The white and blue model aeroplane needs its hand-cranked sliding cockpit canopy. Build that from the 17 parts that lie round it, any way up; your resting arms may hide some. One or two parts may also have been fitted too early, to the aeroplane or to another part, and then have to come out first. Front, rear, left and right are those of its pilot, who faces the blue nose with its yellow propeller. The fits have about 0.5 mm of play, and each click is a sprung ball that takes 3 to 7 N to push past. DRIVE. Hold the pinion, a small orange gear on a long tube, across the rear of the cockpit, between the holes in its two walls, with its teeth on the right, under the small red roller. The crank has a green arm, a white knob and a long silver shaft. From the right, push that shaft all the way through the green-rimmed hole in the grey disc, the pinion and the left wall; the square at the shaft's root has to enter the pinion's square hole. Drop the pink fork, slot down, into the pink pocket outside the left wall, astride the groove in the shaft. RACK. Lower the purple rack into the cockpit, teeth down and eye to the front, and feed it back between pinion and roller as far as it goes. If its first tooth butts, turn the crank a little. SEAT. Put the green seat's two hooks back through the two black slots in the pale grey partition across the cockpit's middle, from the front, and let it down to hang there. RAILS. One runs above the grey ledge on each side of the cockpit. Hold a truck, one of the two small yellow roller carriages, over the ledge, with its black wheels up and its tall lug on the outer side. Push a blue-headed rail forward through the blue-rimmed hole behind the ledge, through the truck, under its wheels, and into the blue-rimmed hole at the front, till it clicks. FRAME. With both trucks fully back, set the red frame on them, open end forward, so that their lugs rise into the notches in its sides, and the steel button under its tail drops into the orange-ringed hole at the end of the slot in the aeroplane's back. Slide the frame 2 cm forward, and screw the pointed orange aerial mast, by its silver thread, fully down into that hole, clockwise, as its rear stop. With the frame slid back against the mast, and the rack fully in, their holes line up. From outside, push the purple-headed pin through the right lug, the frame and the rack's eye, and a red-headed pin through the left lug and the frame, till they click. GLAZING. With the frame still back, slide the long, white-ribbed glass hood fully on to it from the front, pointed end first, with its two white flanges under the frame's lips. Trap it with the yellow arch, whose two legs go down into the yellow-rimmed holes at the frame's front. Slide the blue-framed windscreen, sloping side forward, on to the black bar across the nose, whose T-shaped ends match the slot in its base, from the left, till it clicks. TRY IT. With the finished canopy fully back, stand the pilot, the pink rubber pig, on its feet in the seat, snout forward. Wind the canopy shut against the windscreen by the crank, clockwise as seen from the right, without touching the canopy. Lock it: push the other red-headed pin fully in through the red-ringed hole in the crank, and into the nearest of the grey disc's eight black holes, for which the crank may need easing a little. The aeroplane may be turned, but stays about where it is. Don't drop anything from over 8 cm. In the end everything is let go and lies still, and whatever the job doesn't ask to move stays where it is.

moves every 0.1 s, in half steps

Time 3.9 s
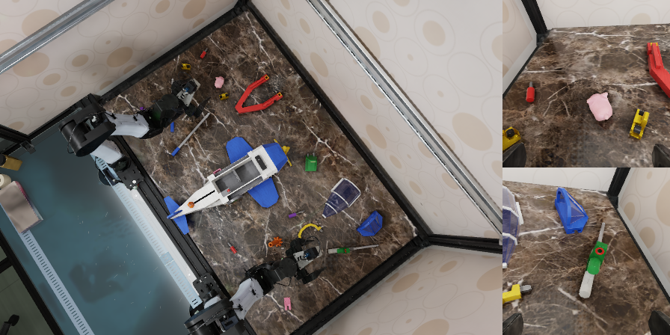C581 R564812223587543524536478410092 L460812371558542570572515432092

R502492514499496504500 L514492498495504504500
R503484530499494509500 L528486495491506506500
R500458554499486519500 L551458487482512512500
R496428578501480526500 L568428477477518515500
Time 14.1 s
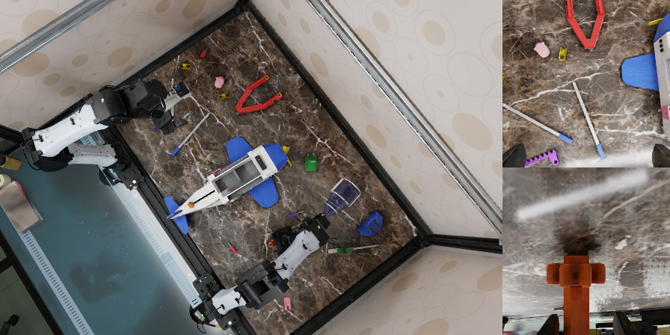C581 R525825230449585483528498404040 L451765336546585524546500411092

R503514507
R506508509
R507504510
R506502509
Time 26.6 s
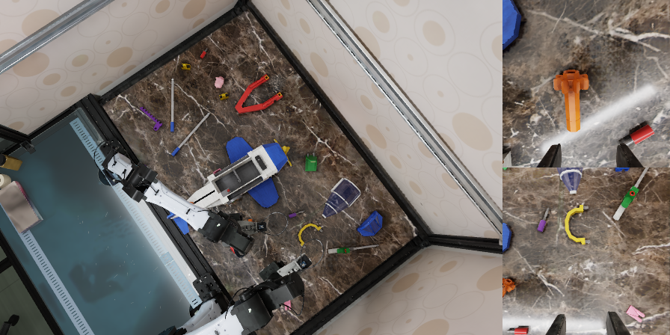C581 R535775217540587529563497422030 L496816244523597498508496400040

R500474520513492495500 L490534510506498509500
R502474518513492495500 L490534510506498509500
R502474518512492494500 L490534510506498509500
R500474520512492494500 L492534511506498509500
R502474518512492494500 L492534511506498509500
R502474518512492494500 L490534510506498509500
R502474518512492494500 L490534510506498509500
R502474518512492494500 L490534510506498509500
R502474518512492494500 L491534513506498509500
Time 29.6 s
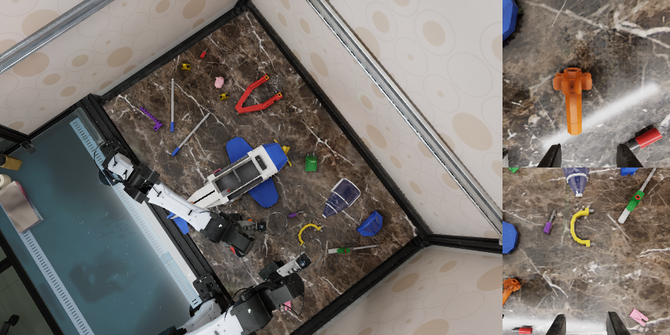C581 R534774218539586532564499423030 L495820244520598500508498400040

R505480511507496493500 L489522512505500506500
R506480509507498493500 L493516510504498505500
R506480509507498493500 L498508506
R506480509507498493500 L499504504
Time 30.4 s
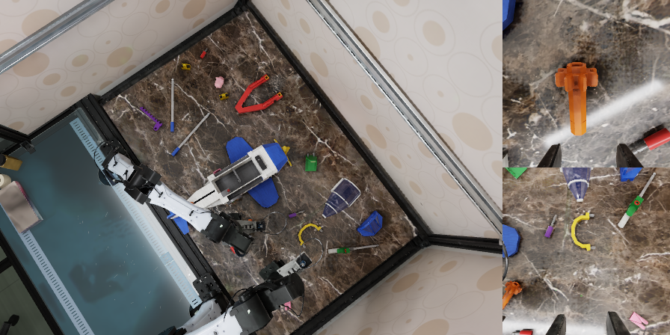C581 R535773219541585533565499424030 L494822245518598501508499400040

R499492504 L502500504
R499496502 L502500504
L502500504
hold
L502498504
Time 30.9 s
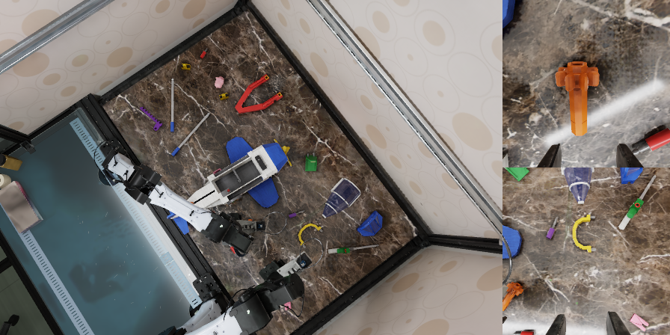C581 R535772219541585534565499424030 L494822245517598501508500400040

L503496502
L502496501
L503496500
L503496500
L503496500
L503496500
L503496500
L503496500
L503496500
L503496500
L503496500
L503496500
L503496500
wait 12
L502494497498502499500
L506488495498502496500
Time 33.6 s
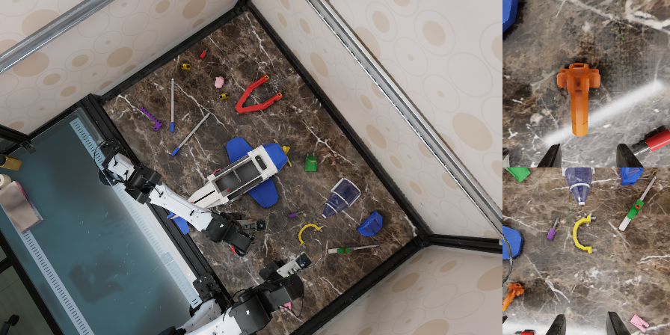C581 R535772219541584535565499424030 L494822245518598501509500400040

L506490495
L503492495
L502494497
L501496498
L501496498
L501496498
L500496497
L501496498
L501496498
L500496497
L500496497
L500496497
L500496497
L500496497
L500496497
L498496499
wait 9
L502508504500500503500
L507518510
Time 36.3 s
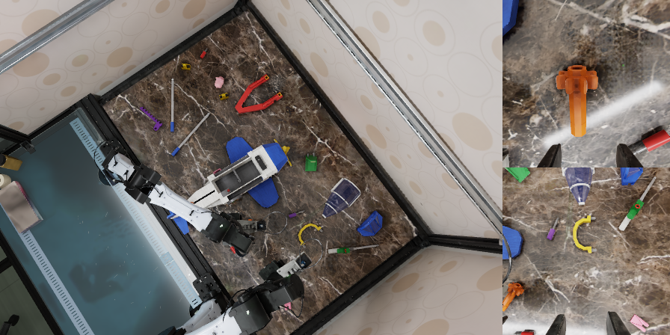C581 R535772219541584535565499424030 L495821245519598501509499400040

L511530513500500507500
L514542515500500507500
L514550515499500509500
L512554511499500509500
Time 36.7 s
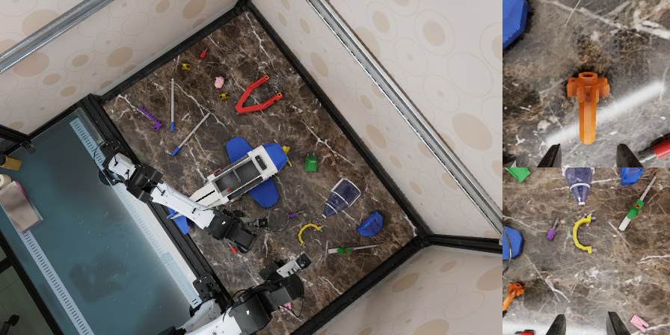C581 R535772219541584535565499424030 L496823248518598502509500400040

L509554501499500509500
L507552497497500508500
L506550495497500508500
L506548495497500505500
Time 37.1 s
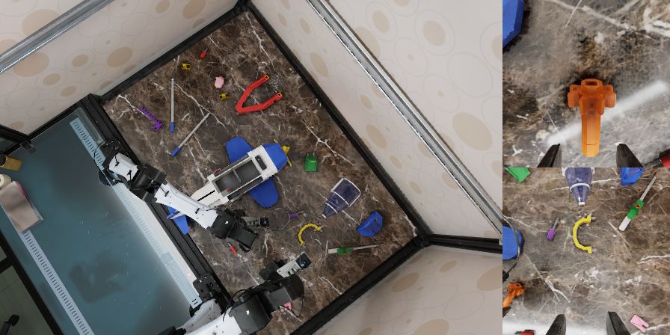C581 R535772219541584535565499424030 L497826248517599502509500400040

L505548496498500506500
L504548498498500506500
L503546500497500508500
L502544501497500508500
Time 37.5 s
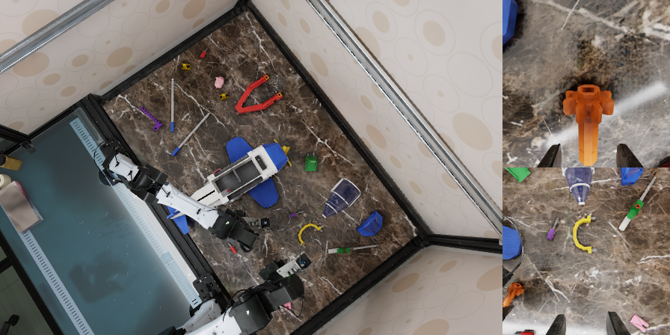C581 R535772219541584535565499424030 L498827248517598502509500400040

L500540500497500508500
L497540500499500509500
L497538500499500509500
L497538500499500509500
L498538499500500507500
L498538499500500507500
L498536499500500507500
L498536499500500507500
L498536499498500506500
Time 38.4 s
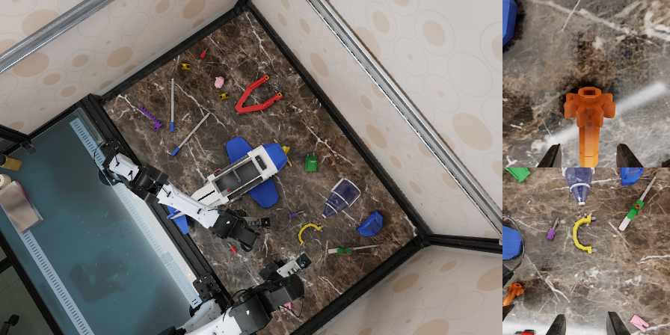C581 R535772219541584535565499424030 L498828248517599501509500400040

L498536499498500506500
L498536499498500506500
L498534499500500507500
L498532499500500507500
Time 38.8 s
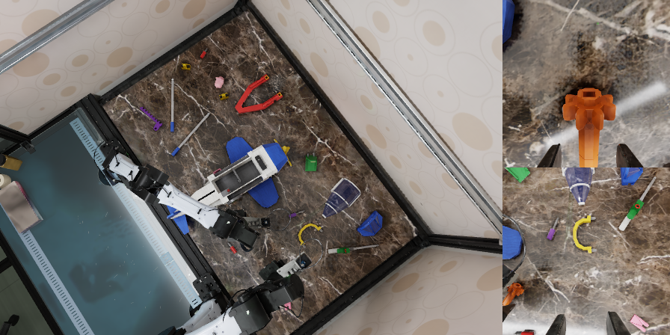C581 R535772219541584535565499424030 L498829248517599501509500400040

L497530500500500507500
L498522499498500506500
L498518499
L498518499
L498518499
L500518500
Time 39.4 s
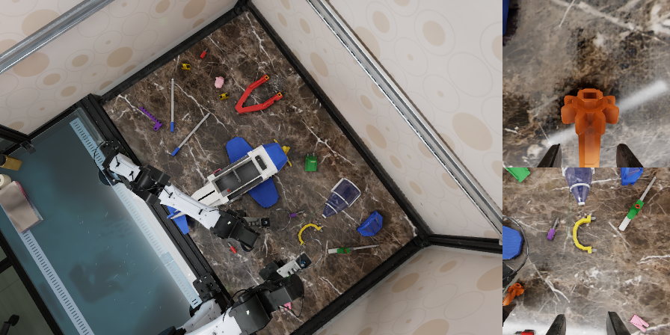C581 R535772219541584535565499424030 L498830248516599502509500400040

L500518500
L500518500
L500516500
L501514498
L500514500
L501514498
L501514498
L501514498
L501512498
L501512498
L501512498
L501518498
L502522497497498505500
L502522497
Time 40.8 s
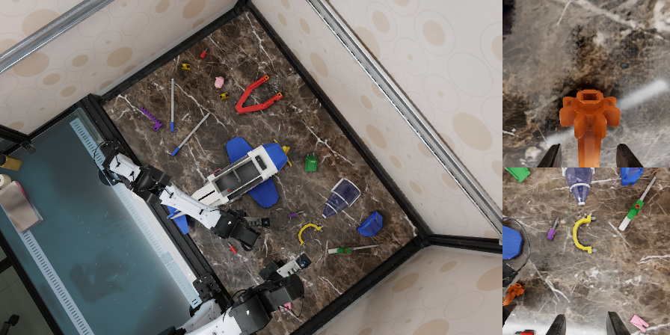C581 R535772219541584535565499424030 L497831248515599501509500400040

L502520497
L504514498
L505508496
L505508496
L507508497
L507508497
L506508499
L507508497
L505508496
L505508496
L505508496
L505508496
L505508496
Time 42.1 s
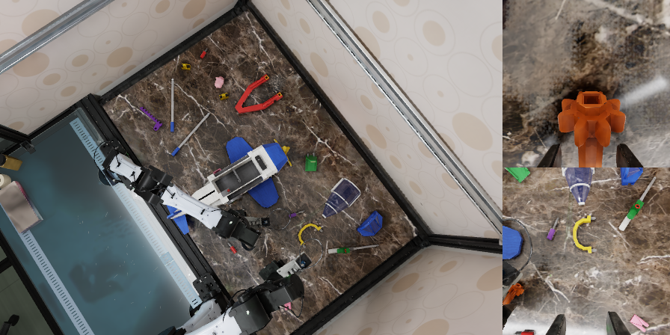C581 R535772219541584535565499424030 L497833248513599501509500400040

L505506496
L507502497
L507502497
L507502497
L507502497
L507502497
L507502497
L507502497
L507502497
L507502497
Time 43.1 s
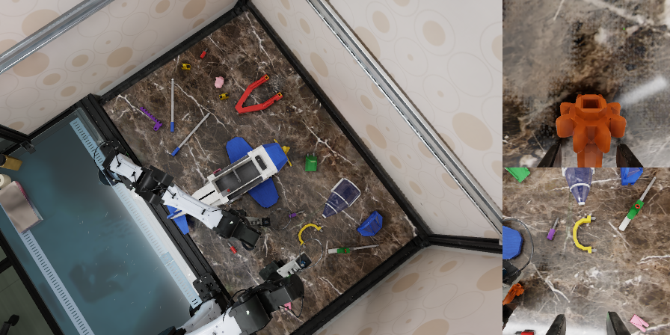C581 R535772219541584535565499424030 L497833248513599500509499400040

L504500498
hold
L501498498500500500460
L500500500500500500460
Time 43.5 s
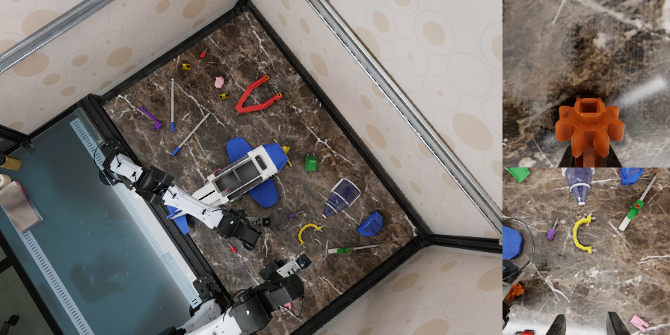C581 R535772219541584535565499424030 L498833248513599500509499400016

L498500499500500500483
L498500499500500500486
L497502500500500500486
L497502500500500500486
hold
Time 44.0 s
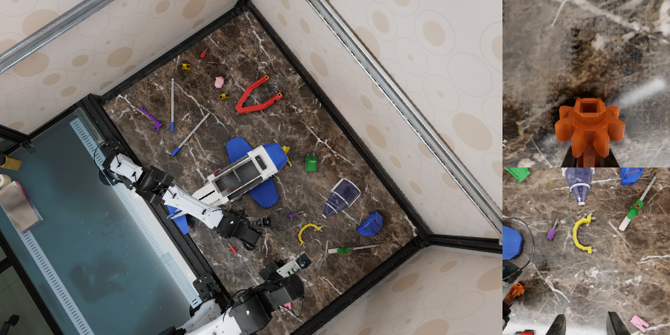C581 R535772219541584535565499424030 L498833248514599500509498400015

hold
L496502502
L494502501
L494502501
L496502502
L494502501
L494502501
L494502501
L494502501
L494502501
L496502502
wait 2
R513514502500506500500 L496492502
R526526504500510500500 L496482502
R555554505500522500500 L498458503
R579582507498532503500 L499434504501502498490
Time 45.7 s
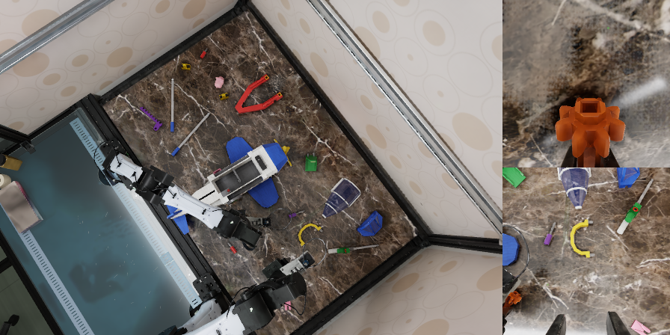C581 R539776220543584533562500421030 L498833248513599500509499400015

R603602507499544502506 L505394521502518497490
R621604510501550498506 L510364537505532493490
R628604510502556494506 L507338559506546492490
R635600511503558492500 L503320571505556489490
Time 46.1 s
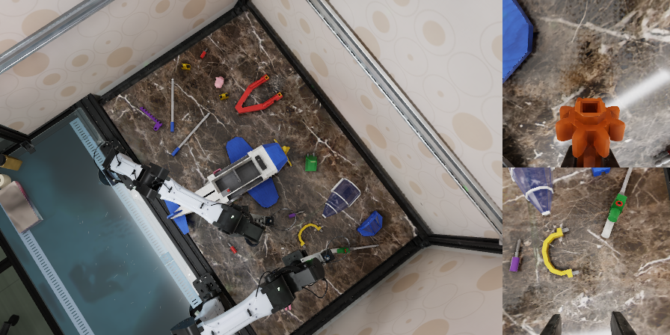C581 R554794222544587521543500410037 L500820253513599500497501400015

R633600510504558491500 L488318578508562489490
R633600507503560490500 L477324577510566490490
R615586504503548490500 L459358584514576498490
R601566506504536488500 L449384592518586503490
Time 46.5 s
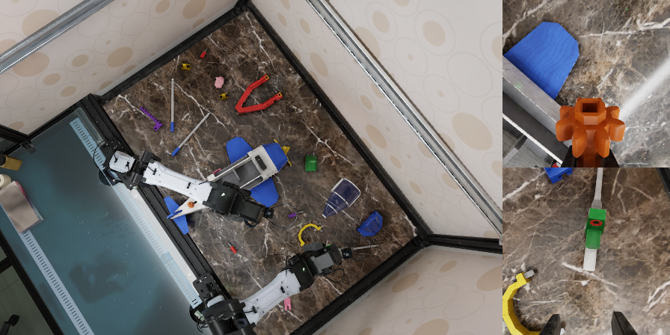C581 R571813224546588509521499402038 L500798266518598500468506406015

R576532503503524485500 L444428598520592510490
R556516504503516485500 L444456598521594515490
R536506501503510490500 L444482585517590517490
R526506499500506493500 L447492570514584518490
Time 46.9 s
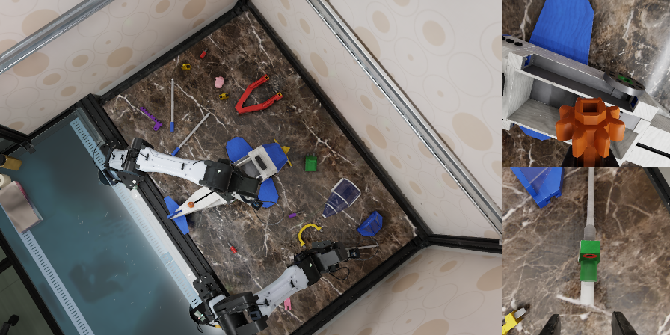C581 R578817225551586508515500401038 L493794282509599504433509426015

R520506497499506494500 L456490547508568513490
R515506496500506497500 L467480533504554505490
R511506495 L478472514500536500490
R508506496 L484470506500524497490
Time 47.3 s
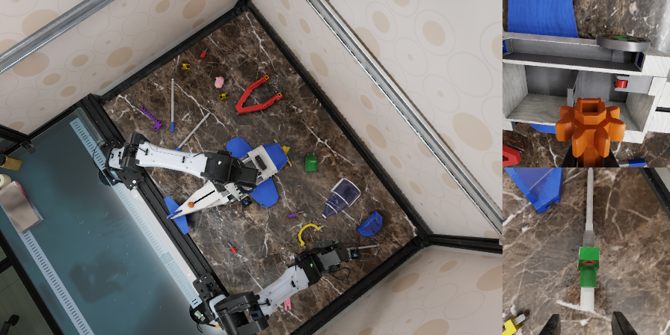C581 R579817225552585508514501401038 L489796287503600506417506444015

R508506496 L491468499499514494490
R508506496 L491470499496508495490
R508506496 L491470499496506495490
R508506496 L491470499496504495490
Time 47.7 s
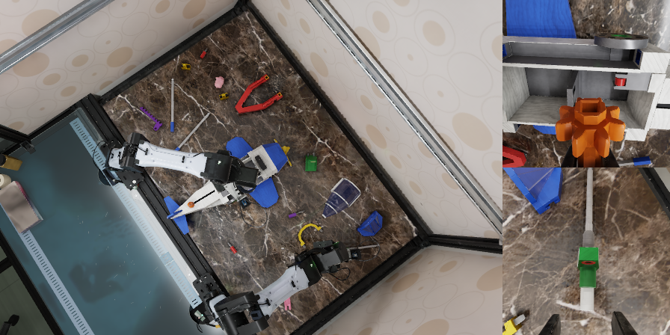C581 R579817225552585508514501401038 L489796287503600506415506447015

R508506496 L491470499496504495490
R508506496 L491470499496502495490
R507506497 L491470499496502495490
R504504498 L491470499496502495490
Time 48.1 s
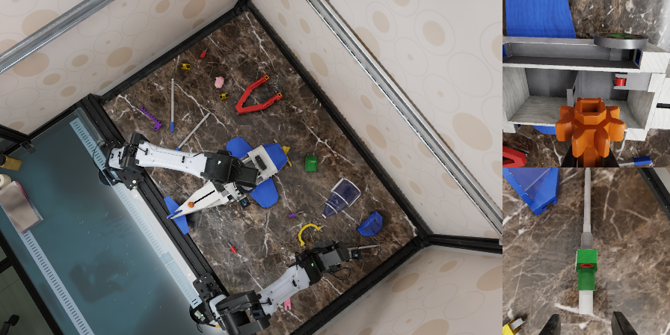C581 R579818224552585507513500401038 L489796287503600506415506447015

L491470499496502495490
L491470499496502495490
L491472499
L494480498
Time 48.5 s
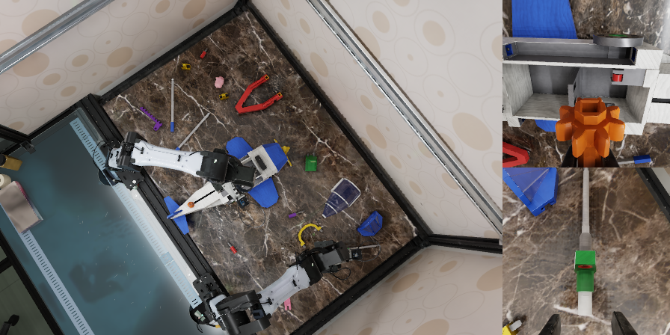C581 R580818224552585506512500401038 L488793287506600505415507448015

L496492499
hold
hold
hold
hold
L503502500
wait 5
R507508500
R513518502499498502500
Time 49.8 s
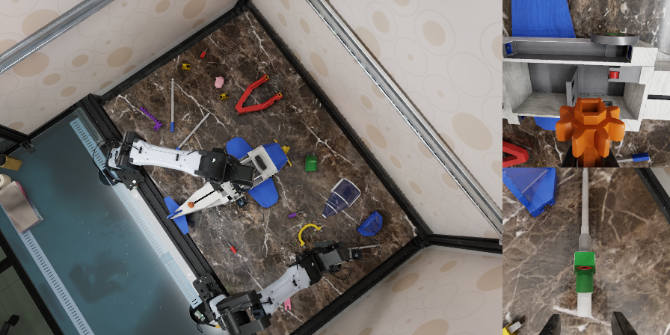C581 R580818224552585506512500401038 L488792287506600504415507448015

R520530502
R522534501
R520532500499498502500
R517522500
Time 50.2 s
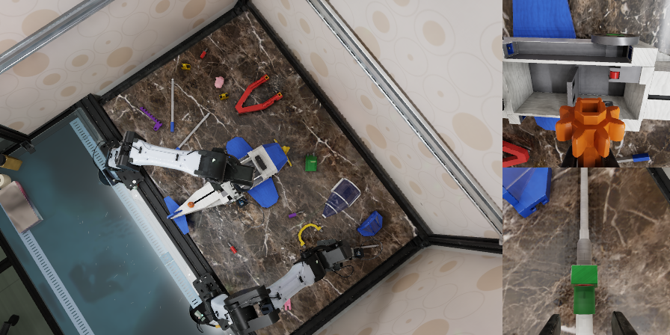C581 R583824224551586505511499401038 L488792287506600504415507448015

R516514502
R514512500
R512514501
R512514501
